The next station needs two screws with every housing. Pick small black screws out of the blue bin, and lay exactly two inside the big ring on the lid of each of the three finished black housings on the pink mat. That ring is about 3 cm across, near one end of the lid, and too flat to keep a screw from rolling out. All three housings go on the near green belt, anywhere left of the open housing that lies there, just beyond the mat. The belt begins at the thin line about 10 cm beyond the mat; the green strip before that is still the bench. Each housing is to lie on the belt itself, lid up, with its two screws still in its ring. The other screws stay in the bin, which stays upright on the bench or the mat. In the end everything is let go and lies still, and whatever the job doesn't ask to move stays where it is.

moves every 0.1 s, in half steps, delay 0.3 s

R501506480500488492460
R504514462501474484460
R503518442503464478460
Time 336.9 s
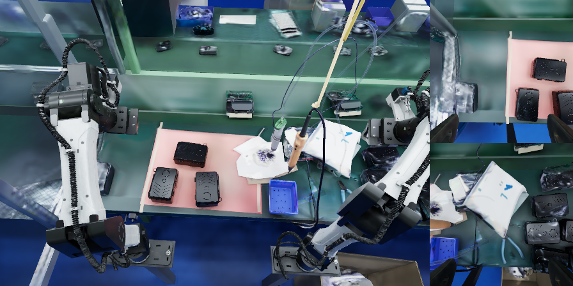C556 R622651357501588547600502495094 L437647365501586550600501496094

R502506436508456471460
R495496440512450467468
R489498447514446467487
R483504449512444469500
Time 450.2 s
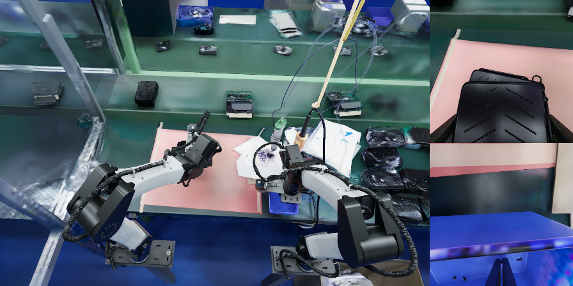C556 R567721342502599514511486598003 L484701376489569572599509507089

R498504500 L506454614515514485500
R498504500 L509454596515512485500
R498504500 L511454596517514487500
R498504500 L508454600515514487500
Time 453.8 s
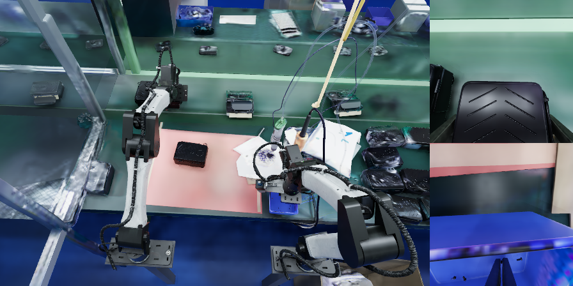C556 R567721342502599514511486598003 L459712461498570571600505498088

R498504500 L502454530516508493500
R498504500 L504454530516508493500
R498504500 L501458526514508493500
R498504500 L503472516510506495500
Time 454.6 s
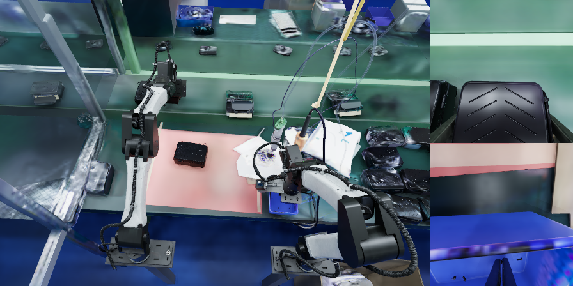C556 R567721342502599514511486598003 L458708464502567574600502495088

R498504500 L502496504
R498504500
R498504500
R498504500
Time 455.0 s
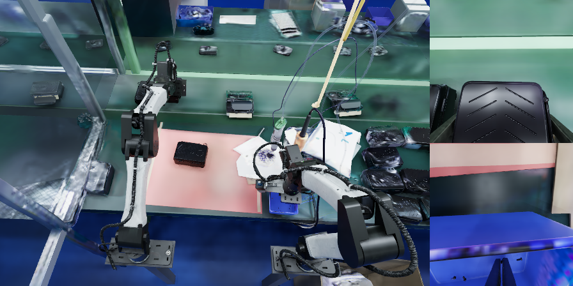C556 R567721342502599514511486598003 L459707465503566575600502495088

R498504500
R498504500
R498482500
R498460500
R498436500
R498412504
R494398502
R494398494
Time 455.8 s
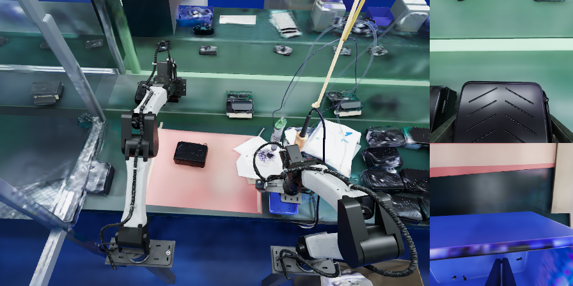C556 R567721342502599514511486598003 L459707465503565576600502495088

R473410491494500500500
R456420494492500502500
R432442500490500505500
R420466504488502507500
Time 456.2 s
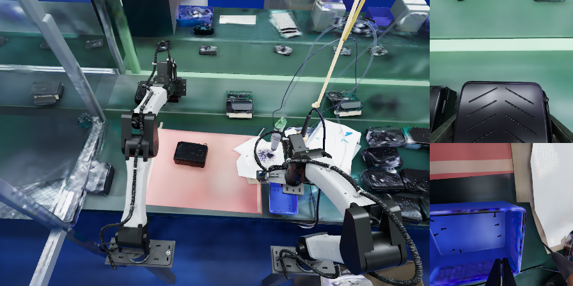C556 R566708346502599517511483598003 L459707465503565576600502495088

R416482505486504509500
R442482499490506507500
R438476507492508508500
R431474512494506508500
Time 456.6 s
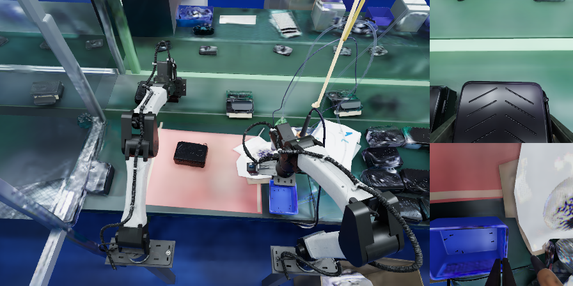C556 R556702349499599515508485599003 L459707465503565576600502495088

R411476519495504510500
R432480510494504508500
R433478512494504508500
R425476516495504510500
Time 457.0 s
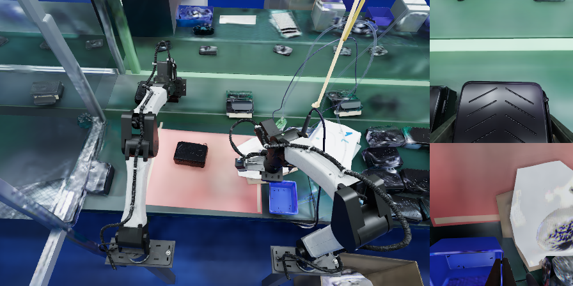C556 R546702352496599512508489599003 L459707465503565576600502495088

R407476523495502512500
R428478510494502508500
R430478508494504508500
R427476512494504508500
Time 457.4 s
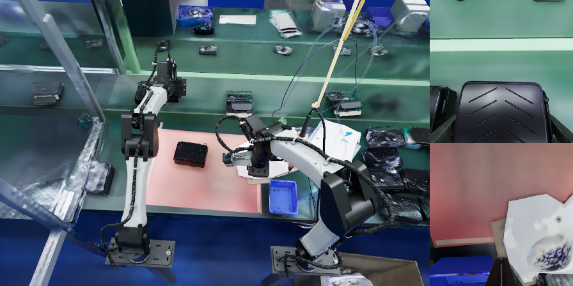C556 R536702357493599510508491599002 L459707465503565576600502495088

R409476519493502510500
R430480508492502508500
R434482504490502509500
R430480508490502507500
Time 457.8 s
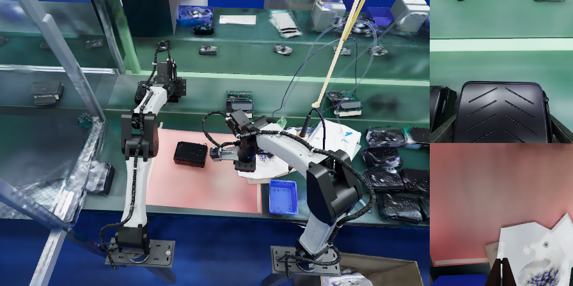C556 R525702361489599509507492599002 L459707465503565576600502495088

R413480519490500509500
R430482506492500506500
R438486505490500507500
R441484511488500507500
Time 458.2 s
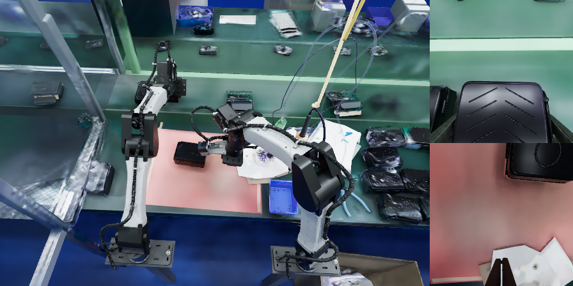C556 R514702366484598508507493600002 L459707465503565576600502495088

R429482526490500509500
R443486511490500505500
R456488500488500503500
R464486496488500503500
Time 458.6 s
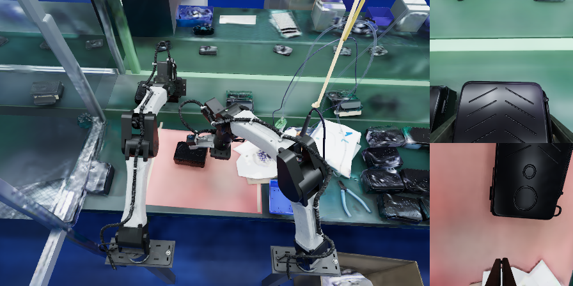C556 R504702373480598506506495600002 L459707465503565576600502495088

R466486500490500503500
R470488496490500503500
R475490491490500501500
R477488489490500501500
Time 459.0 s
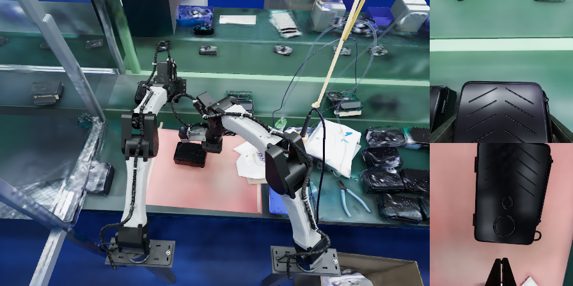C556 R497703378477597505506496600002 L459707465503565576600502495088

R479488489490500501500
R483488485492500500500
R485488485492500500500
R485488487492500500500
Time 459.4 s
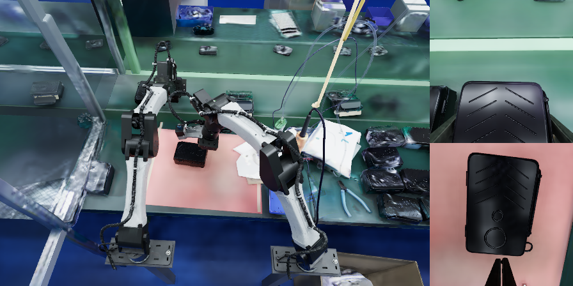C556 R494703381476597504505497600002 L459707465503565576600502495088

R483488489492500500500
R487490485492500498500
R493490480492500498500
R495488478492500498500
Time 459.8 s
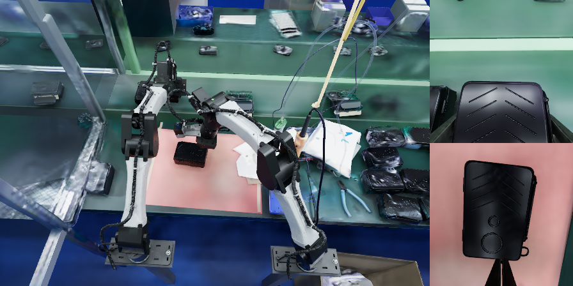C556 R492703382475597504505498600002 L459707465503565576600502495088

R493486478492500498500
R493486480494500498500
R493490482
R495496482
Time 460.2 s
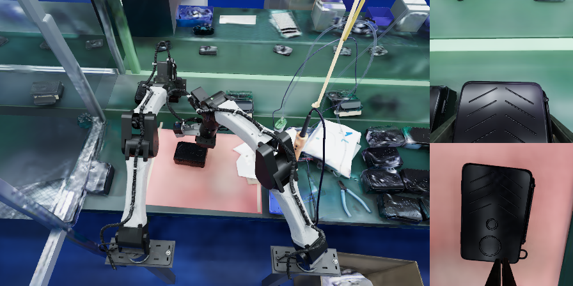C556 R492703382475597503505498600002 L459707465503565576600502495088

R497498488
R498498496
hold
R500498504
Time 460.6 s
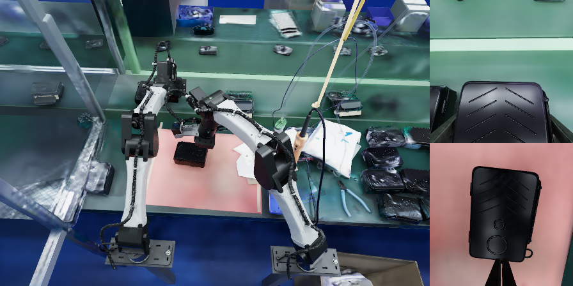C556 R491702380476597500505501600002 L459707465503565576600502495088

R500498504
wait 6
R496506500
R492512498
R490518497
R490524493
R490526493
R490526495
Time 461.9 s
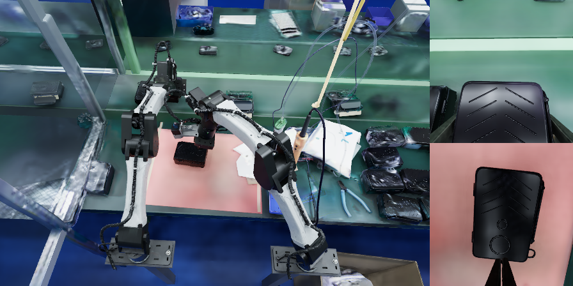C556 R491702380476597500505501600002 L459707465503565576600502495088

R492524496
R494524498
R494518496
R494510498
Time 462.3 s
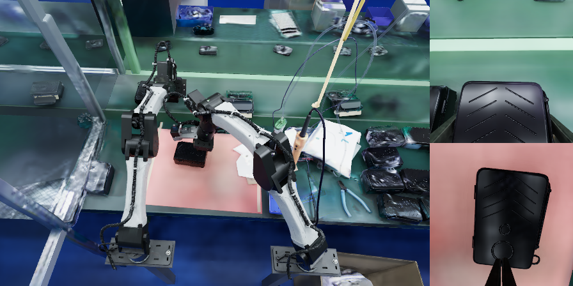C556 R490704379476597499505502600002 L459707465503565576600502495088

R494508498
R496510496
R498510496
R498506496
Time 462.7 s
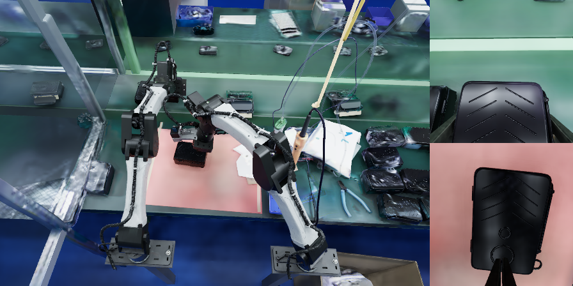C556 R490706379476597499505502600002 L459707465503565576600502495088

hold
R498494504
R500494504
R502494502
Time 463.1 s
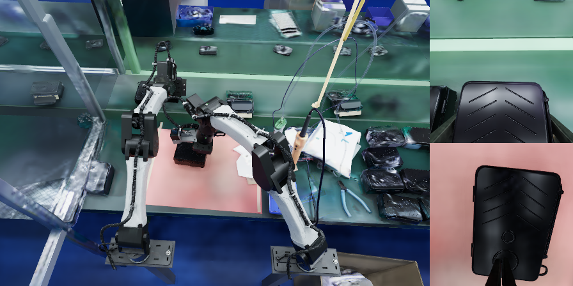C556 R490708378477597499505502600002 L459707465503565576600502495088

R502494502
R502494502
R502494502
R502494502
R502494502
R502496502
R502494502500500502514
R502492502502500502510
R500470502504500504506
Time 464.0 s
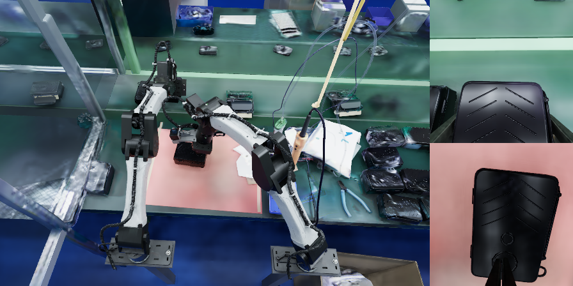C556 R489707378476597499505502600002 L459707465503565576600502495088

R500448504508500508500
R500432504513500511500
R498418504515500513500
R522438491512502507500
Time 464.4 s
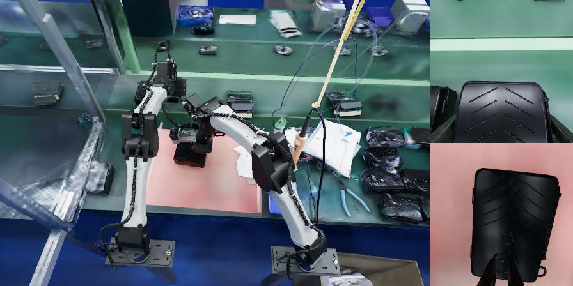C556 R489707378476597499505502600013 L459707465503565576600502495088

R543470482508502502500
R566498470
R575504474506502496500
R569500484510502497500
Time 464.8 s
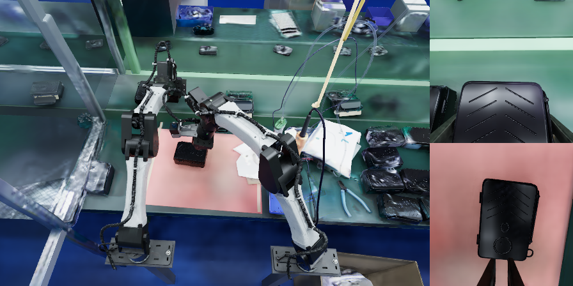C556 R489698378471596505505496600013 L459707465503565576600502495088

R572494492514502499500
R574494490514502499500
R579498486512500497500
R556496497512500497500
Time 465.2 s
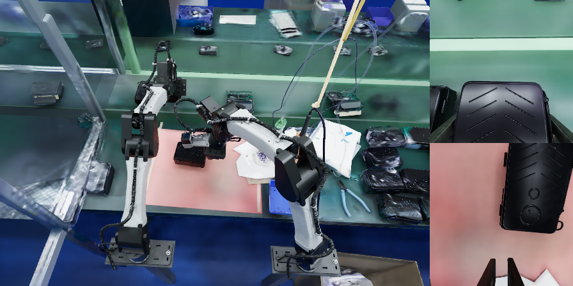C556 R501699369475597503507499600013 L459707465503565576600502495088

R556498495512498497500
R561502489512498495500
R581506477510498493500
R562500491508498496500
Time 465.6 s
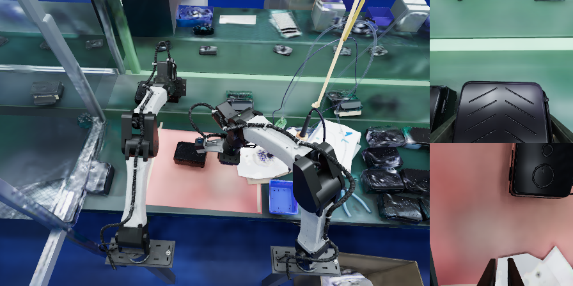C556 R512699364477597506509496600013 L459707465503565576600502495088

R560500493510498495500
R565504486508498494500
R585512471508500492500
R563504484508498494500
